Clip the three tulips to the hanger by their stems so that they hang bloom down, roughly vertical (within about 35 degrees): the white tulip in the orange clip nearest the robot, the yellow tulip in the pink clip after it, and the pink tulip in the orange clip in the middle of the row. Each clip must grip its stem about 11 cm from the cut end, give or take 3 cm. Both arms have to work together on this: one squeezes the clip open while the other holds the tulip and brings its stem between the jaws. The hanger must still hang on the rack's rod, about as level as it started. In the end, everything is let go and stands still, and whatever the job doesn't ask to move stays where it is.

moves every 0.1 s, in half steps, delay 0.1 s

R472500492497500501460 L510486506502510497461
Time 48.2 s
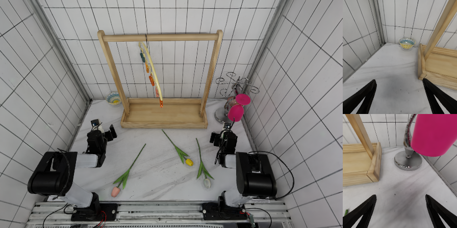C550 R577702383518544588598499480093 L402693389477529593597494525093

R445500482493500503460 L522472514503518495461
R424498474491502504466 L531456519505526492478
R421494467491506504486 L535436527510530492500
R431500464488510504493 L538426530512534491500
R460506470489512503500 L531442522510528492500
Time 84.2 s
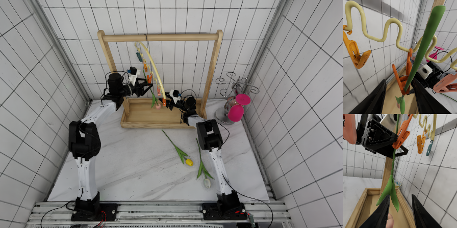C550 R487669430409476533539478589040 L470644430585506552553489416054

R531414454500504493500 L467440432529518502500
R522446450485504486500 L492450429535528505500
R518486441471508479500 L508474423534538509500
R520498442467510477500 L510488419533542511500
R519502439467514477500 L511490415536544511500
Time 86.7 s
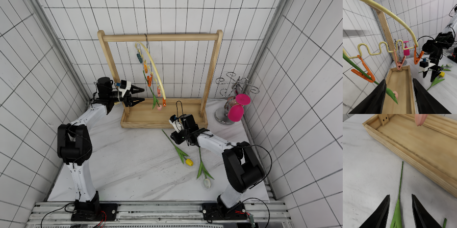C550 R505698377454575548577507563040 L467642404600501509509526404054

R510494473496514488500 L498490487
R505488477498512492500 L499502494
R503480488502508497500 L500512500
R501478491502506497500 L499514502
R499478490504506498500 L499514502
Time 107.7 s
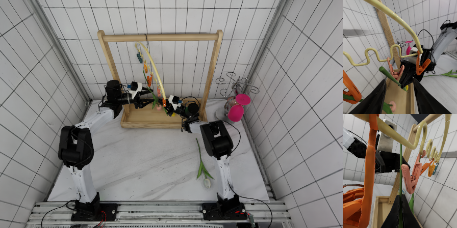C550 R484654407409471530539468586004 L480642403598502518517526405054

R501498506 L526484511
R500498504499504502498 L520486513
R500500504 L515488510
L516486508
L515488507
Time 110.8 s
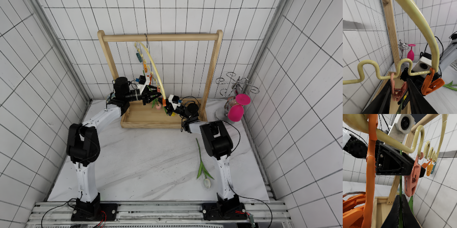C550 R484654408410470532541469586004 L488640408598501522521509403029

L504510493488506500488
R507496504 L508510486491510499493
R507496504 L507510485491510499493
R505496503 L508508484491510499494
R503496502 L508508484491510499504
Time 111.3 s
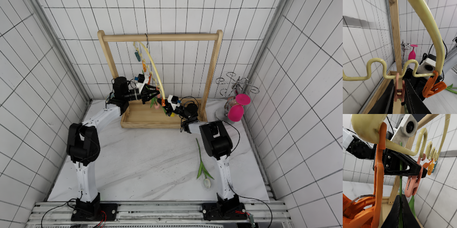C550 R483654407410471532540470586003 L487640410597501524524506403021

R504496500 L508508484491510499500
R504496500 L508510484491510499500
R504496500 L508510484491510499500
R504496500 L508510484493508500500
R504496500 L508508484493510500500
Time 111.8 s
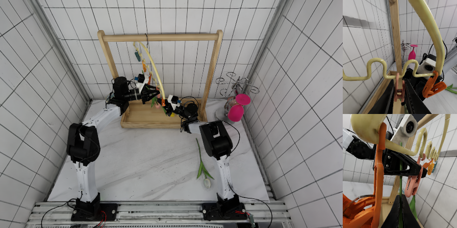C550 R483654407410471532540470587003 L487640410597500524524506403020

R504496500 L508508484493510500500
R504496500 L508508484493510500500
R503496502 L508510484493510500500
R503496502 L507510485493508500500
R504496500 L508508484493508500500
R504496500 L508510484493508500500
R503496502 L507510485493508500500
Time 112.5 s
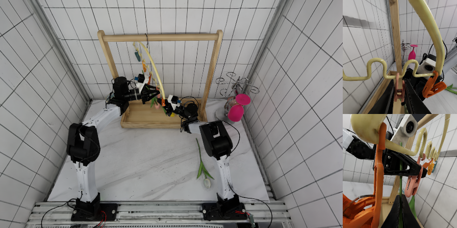C550 R483654407410471532540470587003 L487640410597500524524506403020

R503496502 L507510485493508500500
R503496502 L507508485493508500500
R503496502 L507510485493508500500
R503496502 L507510485493508500500
R503496502 L508510484493508500500
R503496502 L508508484493508500500
R502496501 L507510485493508500500
R503496502 L508508484493508500500
R502498501 L507510485493508500500
R503496502 L507510485493508500500
R503496502 L507510485493508500500
R502496501 L507510485493508500500
R500496504501504503498 L507510485493508500500
R495494508499508506498 L507508485493508500500
R495494508499508506498 L507508485493508500500
R495494508497508505498 L507508485493508500500
R503496511498506503498 L507510485493508500500
R509496512499506502498 L507510485493508500500
R507496511499506502498 L507508485493508500500
R511498512 L507508485493508500500
R518500513 L507508485493508500500
R519500514500504500498 L507508485494508501500
R522500514 L506508487494508501500
R525502516 L506508487494508501500
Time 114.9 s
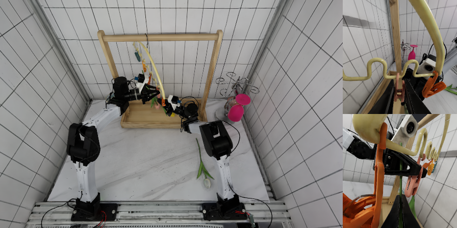C550 R483654407410471531540469586003 L487640410597500524524505403020

R525502516 L506510487494508501500
R523502517 L505510489494508501500
R523502517 L503510488494508501500
R523502517498506499498 L502510489494506501500
R520502517498506499498 L502510489494506501500
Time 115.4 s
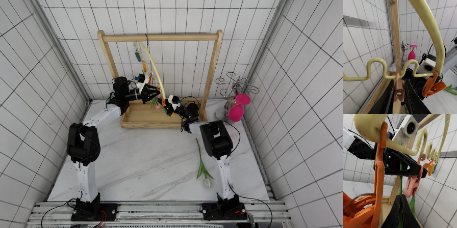C550 R483654407409471530539469587003 L487640409597500524523505403021

R520502517498506499498 L502510489494506501500
R520502517498506499498 L502510489494506501500
R522502518498506499498 L502510489494506501500
R520502517498506499498 L502510489494506501500
R514498518502510501498 L502510489494506501500
R507496519503514502498 L502510489494506501490
R503494521507518504498 L502510489494506501490
R499490521510522504498 L502510489494506501504
R493488522511524505498 L502510489494506501500
R491486522513526506498 L502510489494506501500
R493484522510524506498 L503510488494508501490
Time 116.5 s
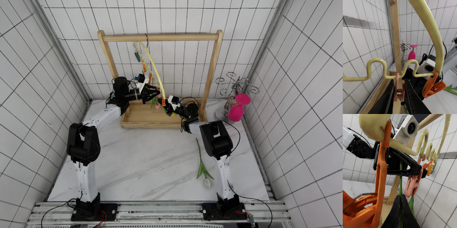C550 R483654407410470532541467585003 L487640410597500524524505403021

R496484518507522507498 L506510487494508501490
R498484518505520508498 L507508485494508501504
R499484516505518508498 L508508484494508501500
R499484516505516508498 L510508485494508501500
R499484516505516508498 L510508485494508501500
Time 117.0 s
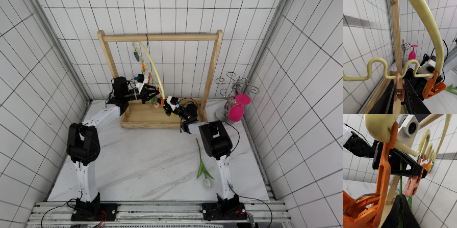C550 R482654408411470534543465583003 L486640410597500524524505403020

R499484516505516508498 L511508483494508501500
R499484516505516508498 L511508483494508501500
R499482516505516508498 L510508485494508501500
R499484516505516508498 L510508485494508501500
R499482516505514508498 L511508483494508501500
R496484518511522505498 L511508483494508501500
R490486520520530503498 L510508485494508501500
R490486520518530502498 L511508483494508501500
R495484520514526504498 L511506483493508500500
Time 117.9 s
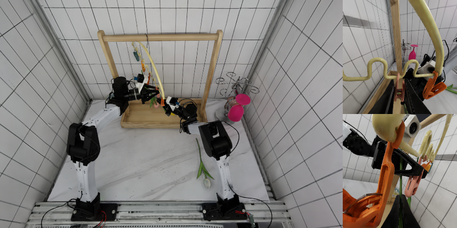C550 R482655408412469536546462580003 L486640411597500524524506403020

R502484520508522505498 L513506482493508500500
R504484519506518506498 L514506481493510500500
R506484518503516507498 L514506481493510500500
R510484518503514507498 L514506481493510500500
R512484519503514507498 L514506481493510500500
R514482518503514507498 L514506481493510500500
R514484518503512507498 L514506481493510500500
R514484518503512507498 L514506481493510500500
R514482518503512507498 L514506481493510500500
R514484518503512507498 L514506481493510500500
R514484518503514507498 L514506481493510500500
R513484520503512507498 L514506481493510500500
R514484518503512507498 L514506481493510500500
R514482518503512507498 L514506481493510500500
R509484520506516506498 L514506481493510500500
R503484518508520505498 L514506481493510500500
R497486520511524505498 L514506481493510500500
R491486518513528506498 L514506481493510500500
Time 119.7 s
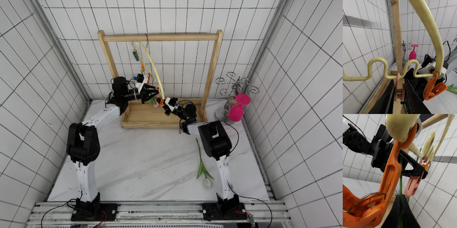C550 R482655409413469538548458577003 L485640411597500525525506403020

R491486518511526505498 L515506479493510500500
R494486517508524505498 L515504479493510500500
R498484518508520505498 L517504477493510500500
R498484515506518506498 L519504477493510500500
R498484515506516506498 L519504477493510500500
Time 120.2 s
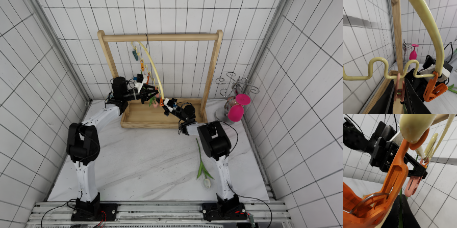C550 R481655409414468541552456573003 L485641411597500525525506403020

R496484514506516506498 L519504477493510500500
R496484514506516506498 L519504477493510500500
R496484514506516506498 L519504477493510500500
R496484514504516505498 L519504477493510500500
R494486517512524503498 L519504477493510500500
R490488520519534500498 L519504477493510500500
R493488519516532501498 L520504475493510500500
R497486520513528501498 L520504475493510500500
R502486520511522502498 L521504473493512500500
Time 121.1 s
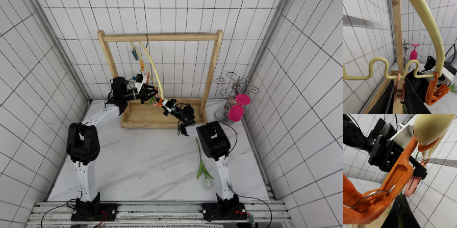C550 R481655410417467544555453568003 L484641412597500526526506404020

R503484518508518503498 L524502473493512500500
R506484518505516503498 L524504473493512500500
R508484517505514503498 L524502473493512500500
R510484518504514505498 L524504473493512500500
R513484517504514505498 L524502473493512500500
R513484517504514505498 L524502473493512500500
R513484517504514505498 L524504473493512500500
R513484517504514505498 L524502473493512500500
R513484517504514505498 L524502473493512500500
R513484517504514505498 L524502473493512500500
R513484517504514505498 L524502473493512500500
R512484519504514505498 L524502473493512500500
R513484517504514505498 L524502473493512500500
R507488519508518503498 L524502473493512500500
R504492519510522499498 L524502473493512500500
R499496521515526495498 L524502473493512500500
R496498521516530493498 L524502473493512500500
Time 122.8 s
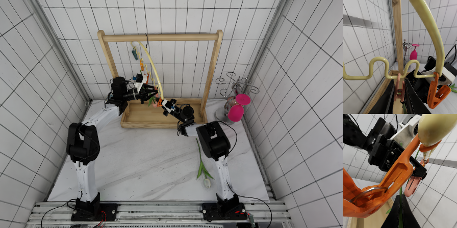C550 R481655410417467545556452567003 L484641412597500526526506404020

R497498520513528494498 L524502473493512500500
R497498520510524495498 L525502471490512501500
R498498518510522495498 L525502471490512501500
R498498518508520495498 L525502471493512500500
R498498518508520495498 L526502469493512500500
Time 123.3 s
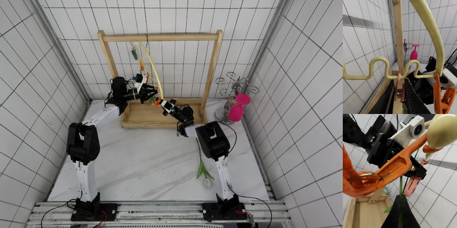C550 R481655410419466548559450563003 L484641412597500526526506404020

R498498518508520495498 L526502469490512501500
R498498518508520495498 L526502469492512502500
R498498518508518495498 L526502469493512500500
R500502519506520494498 L526502469493512500500
R502506520505522496498 L526502469493512500500
R502504520505522496498 L526502469490512501500
R502504520505522496498 L526502469493512500500
R503504521504520498498 L526502469493512500500
R506504520502518497498 L526502469493512500500
R510502522503518499498 L526502469493512500500
R511500521502518501498 L526502469493512500500
R514500523500516500498 L526502469493512500500
R516502524500516500498 L526502469493512500500
R516502524500516500498 L526502469493512500500
R516500524500516500498 L526502469492512502500
R516502524500516500498 L526502469493512500500
R516500524500516500498 L526502469493512500500
R516502524500516500498 L526502469493512500500
R516500524500516500498 L526502469493512500500
R516500524500516500498 L526502469493512500500
R516502524500516500498 L526502469493512500500
R510502522504520498498 L526502469493512500500
R505504522506524494498 L526502469493512500500
R499506521510526492498 L526502469493512500500
R501506522510526492498 L526502469493512500500
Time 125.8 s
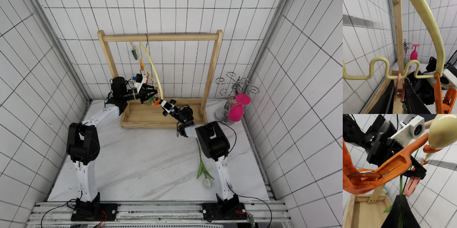C550 R481655410420465549560449562003 L484641412597500526526506404020

R501506522510526492498 L526502469493512500500
R501506522508524491498 L529502469493512500500
R501506522507522493498 L529502469493512500500
R502506520507522493498 L529502469493512500500
R502506520507522493498 L529502469493512500500
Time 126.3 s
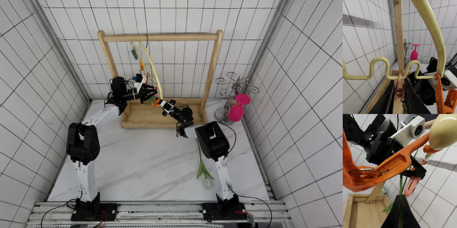C550 R480655410421465550561448560003 L483641412596500526526506404020

R502506520507520493498 L529502469493512500500
R502506520507520493498 L529502469493512500500
R501506517501512494498 L529502469493512500500
R503506514496504495498 L529502469493512500500
R504506509488494497498 L529502469493514500500
R506506506482484498498 L529502469493514500500
R506506501475474499498 L529502469493512500500
R502504497471468501498 L526502469494512501500
R488504481469460504498 L516506482498506503500
R482504477466456505498 L506510490
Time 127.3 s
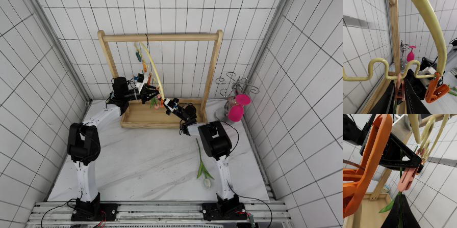C550 R484656412417468546556452568003 L487640409598499521521503402019

R482504477468458506498 L506510494
R482506477472462504498 L504512498
R483512482475470503498 L503512499
R483518485477474502498 L502514501501496506500
R481520488481480500498 L502514501501496506500
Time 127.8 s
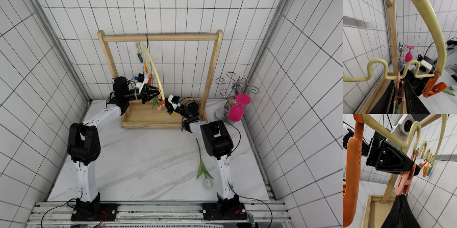C550 R485654410411470535545463581003 L487639408598499519519502402019

R480522487486484500498 L501514503501496506500
R479522489487486499498 L501514503501496506500
R479522489489488498498 L501514503501496506500
R478522491489488498498 L501514503501494506500
R478522491489488498498 L501514503501494506500
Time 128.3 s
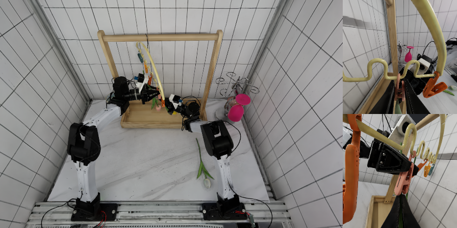C550 R485653409411470533543465584003 L487639408598499518518502402019

R478522491489488498498 L501514503501494506500
R478522491489488498498 L501514503501494506500
R478522491489488498498 L501514503501494506500
R479522492489488498498 L501514503501494506500
R479522492489490498498 L501514503501494506500
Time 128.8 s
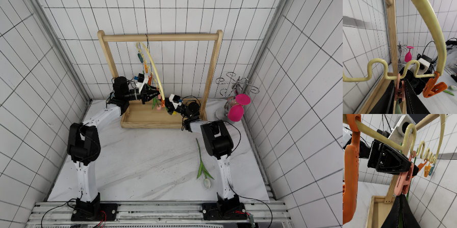C550 R485653409410470533542466584003 L487639408598499518518502402019

R479524492490490496498 L501514503501494506500
R479524492490490496498 L501514503501494506500
R479524492490490496498 L501514503501494506500
R479524492489490498498 L501514503501494506500
R479524492489490498498 L500514504501494506500
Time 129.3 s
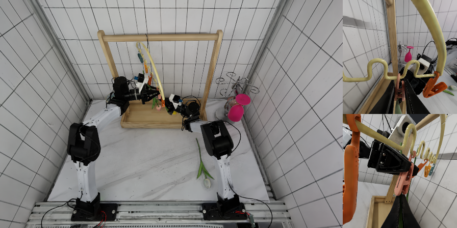C550 R485653409410470533542466584003 L487639408598499518518502402019

R479522492492490497498 L500514504501494506500
R479520492492490497498 L500514504501494506500
R479518492492490497498 L500514504501494506500
R482516491492492497498 L500514504501494506500
R482516491492492497498 L500514504501494506500
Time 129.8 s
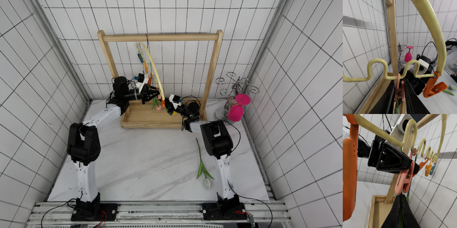C550 R485654409410470532541466585003 L487639408598499518518502402019

R482516491492492497498 L500514504501494506500
R482516491492492497498 L500514504501494506500
R482516491492492497498 L500514504501494506500
R480516490492492497498 L500514504501494506500
R485516493492492497498 L500514504501494506500
